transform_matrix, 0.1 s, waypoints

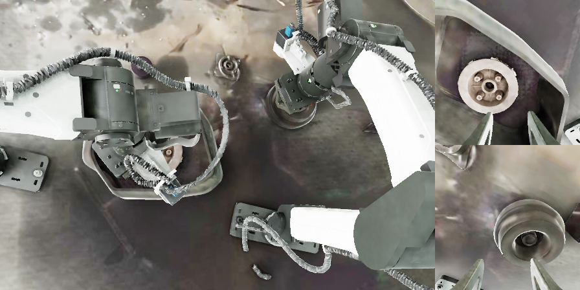R 260 -236 86, -1 1 -100, 61 -80 -1, 52. L 68 24 101, -12 -15 -98, -80 60 0, 39. Camera -1 -4 703, 20 -16 -97, 22 -95 21
right matrix: 0.795 0.606 -0.010 0.260 0.607 -0.795 0.007 -0.236 -0.004 -0.011 -1.000 0.086; gripper: 0.052
left matrix: -0.590 -0.798 -0.119 0.068 -0.784 0.602 -0.151 0.024 0.193 0.004 -0.981 0.101; gripper: 0.039

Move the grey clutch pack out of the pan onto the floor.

right matrix: 0.801 0.598 -0.014 0.261 0.598 -0.801 0.002 -0.236 -0.010 -0.010 -1.000 0.086
left matrix: -0.588 -0.799 -0.128 0.067 -0.786 0.602 -0.141 0.026 0.190 0.018 -0.982 0.098
